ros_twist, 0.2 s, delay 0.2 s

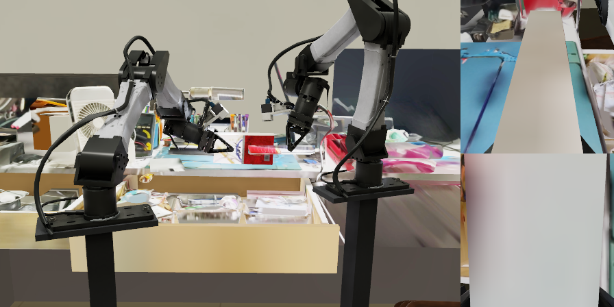R 206 -206 84, -8 41 -91, 87 -41 -26, 86. L 392 -95 52, -30 -88 -36, -94 33 -1, 38. Camera -878 355 354, 92 -33 -23, -34 -94 0

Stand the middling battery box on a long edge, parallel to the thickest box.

right_twist: {linear: {x: 0.001, y: -0.002, z: 0.001}, angular: {x: 0.00, y: 0.00, z: 0.01}}
right_gripper: {position: 0.046}
left_twist: {linear: {x: -0.002, y: 0.000, z: -0.003}, angular: {x: 0.00, y: 0.00, z: 0.00}}
left_gripper: {position: 0.000}
